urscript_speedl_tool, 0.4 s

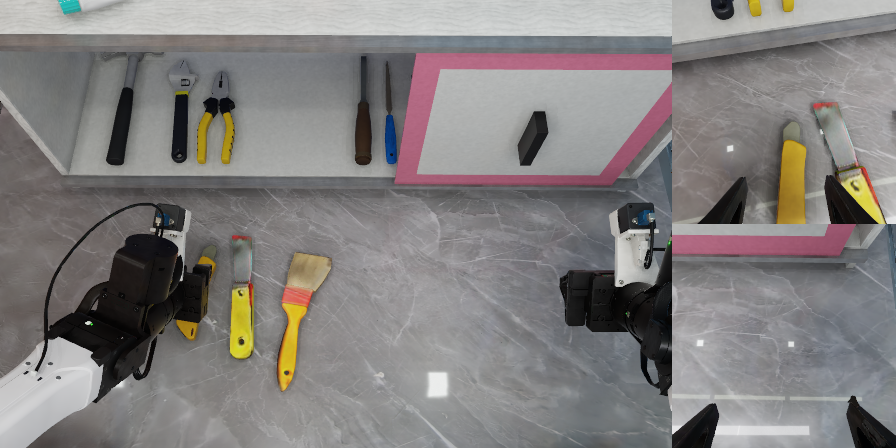R 337 758 262, 0 82 57, 100 0 0, 92. L -213 812 304, 12 74 66, 98 0 -18, 56. Camera 879, -1 91 42, 100 1 0

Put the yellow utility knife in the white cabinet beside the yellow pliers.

speedl(in_tool([0.000, 0.000, 0.000, 0.00, 0.00, 0.00]), a=5) # right
rq_move(7) # right
speedl(in_tool([-0.058, 0.006, 0.012, -0.03, -0.01, 0.02]), a=5) # left
rq_move(109) # left
